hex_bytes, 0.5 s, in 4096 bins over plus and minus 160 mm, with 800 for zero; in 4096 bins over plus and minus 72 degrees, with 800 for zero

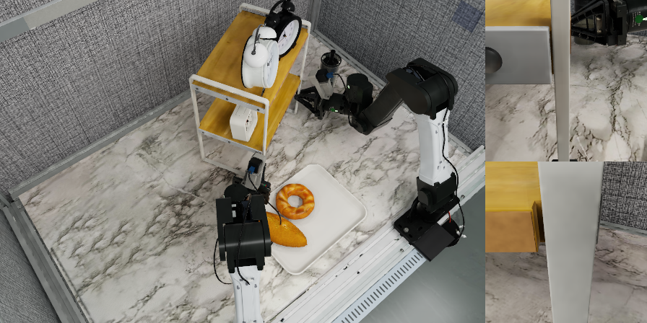R 167 976 852, -90 16 40, 40 0 91, 13. L 51 978 599, 40 10 91, 91 0 -40, 4. Camera 1062, 0 85 53, 100 0 0

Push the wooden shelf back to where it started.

7EA74677E797803810EFA7E17C474F79480080AFFF
